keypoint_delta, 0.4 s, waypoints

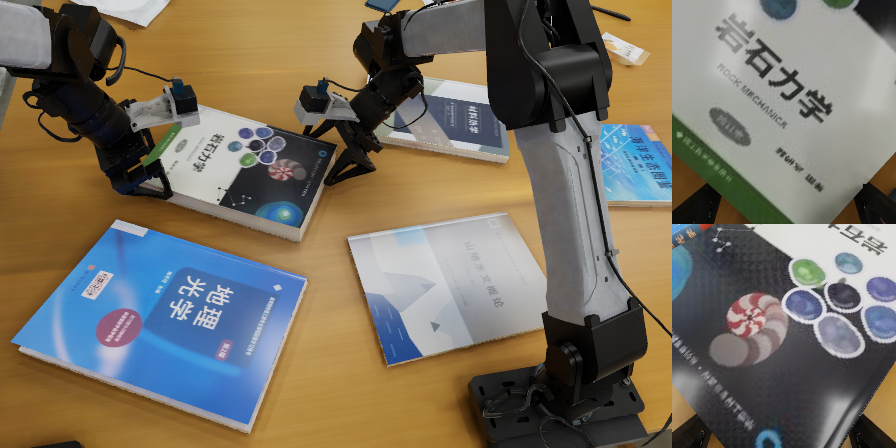R 24 545 541, -63 73 -27, -41 -1 91, 95. L -216 532 481, 36 92 16, 43 -2 -90, 95. Camera 567, 8 80 60, 100 -9 0

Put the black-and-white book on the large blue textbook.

R517516465446446495463444502 L528500512505490481545490496
